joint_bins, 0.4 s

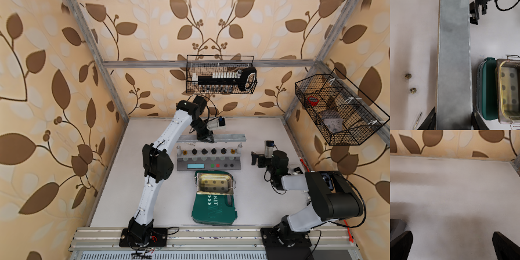R joints 3 88 22 41 1 -1, 386 -287 90, 90 3 -43, 5 -100 2, 103. L joints -29 132 142 -83 30 56, 390 -3 215, -3 -56 -83, -100 0 3, 38. Camera -144 71 879, 67 1 -75, 0 -100 -1

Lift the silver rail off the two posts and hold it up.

134 117 126 119 134 131 152 134 128 127 128 128 128 0
